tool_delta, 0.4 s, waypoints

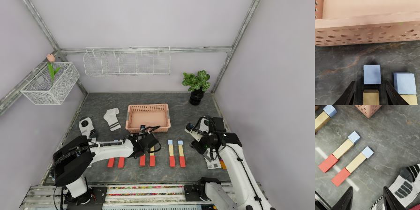R 198 656 269, -32 89 32, 70 -1 71, 48. L -94 763 321, -4 81 58, 100 5 -1, 45. Camera 790, 0 77 64, 100 0 0

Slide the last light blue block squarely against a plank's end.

R500500500500500500499 L529505462497495497501
